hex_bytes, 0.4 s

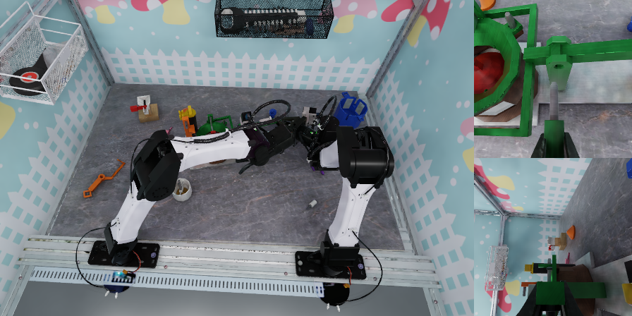R 155 722 639, -77 7 64, 12 99 2, 16. L 36 732 535, -16 72 68, 98 2 21, 15. Camera 845, 1 83 56, 100 -1 0

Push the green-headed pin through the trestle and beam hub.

80D8017FA800800800FFF800800800800800800FFF
